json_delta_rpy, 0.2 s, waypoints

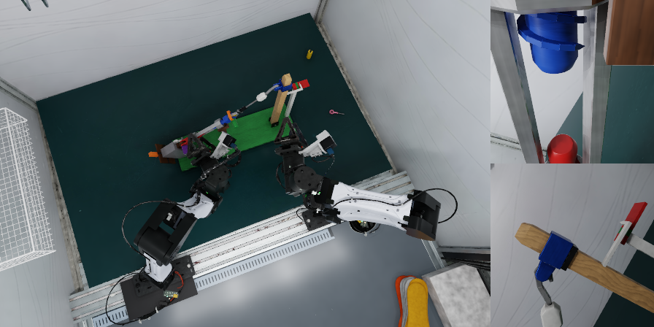R 265 -216 280, 96 -29 4, -11 -47 -87, 58. L 372 52 127, 99 14 -6, 0 -42 -91, 63. Camera 9 12 1093, 23 -8 -97, -34 -94 0

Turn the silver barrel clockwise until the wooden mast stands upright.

{"right": {"position": {"x": -0.3, "y": 0.4, "z": -0.2}, "rotation": {"roll": 0.0, "pitch": -0.1, "yaw": 0.0}}, "left": {"position": {"x": 0.7, "y": -0.2, "z": 2.1}, "rotation": {"roll": -0.4, "pitch": -0.3, "yaw": 0.7}, "grip": 0.71}}
